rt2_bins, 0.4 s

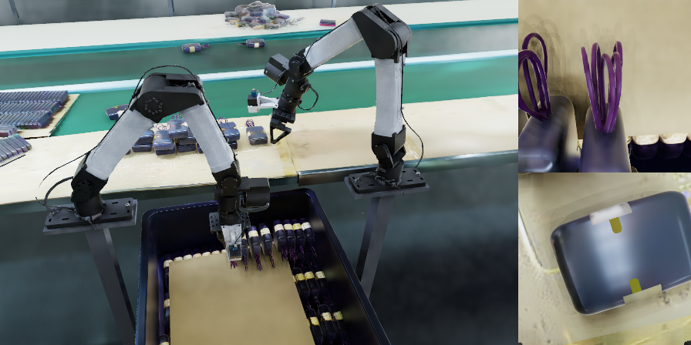R 260 -128 41, 12 31 -94, 96 -28 3, 94. L -14 51 -133, 5 2 -100, 1 100 2, 25. Camera -813 116 697, 79 -14 -60, -18 -98 0

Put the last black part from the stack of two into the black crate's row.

0 120 134 129 142 118 74 0 128 128 128 128 128 128 217
